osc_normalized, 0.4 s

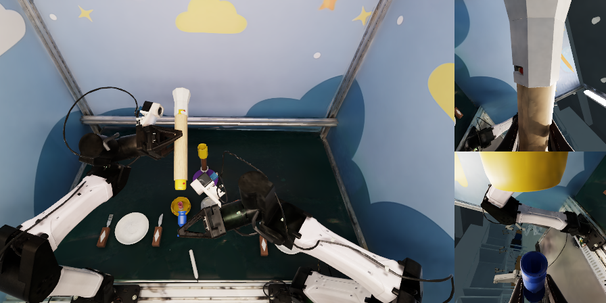R 81 29 353, -27 96 -13, 38 -2 -93, 21. L 287 54 444, 7 -97 24, -40 19 90, 31. Camera -125 -53 885, 64 -2 -77, -1 -100 2

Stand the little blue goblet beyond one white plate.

[0.028, -0.039, -0.041, -0.013, -0.035, -0.011, 0.70, 0.025, -0.005, -0.006, 0.025, -0.026, 0.036, 1.00]
